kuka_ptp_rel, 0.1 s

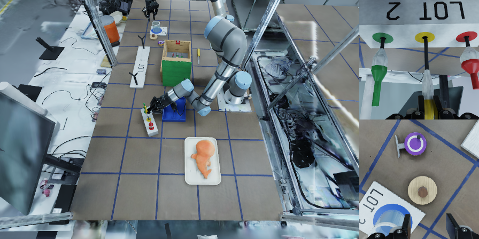R joints 78 -62 75 -106 -90 -136, 704 -390 190, 1 0 -100, 83 56 1, 46. L joints -53 -118 -126 35 77 -172, 632 600 158, 81 31 -49, -36 93 0, 15. Camera 455 1131 1014, -2 -48 -87, -100 -1 3

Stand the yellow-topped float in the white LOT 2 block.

R: GRIP(46.0)
L: PTP_REL {A1 0.00, A2 -0.14, A3 0.00, A4 0.14, A5 0.00, A6 0.00}
L: GRIP(0.2)
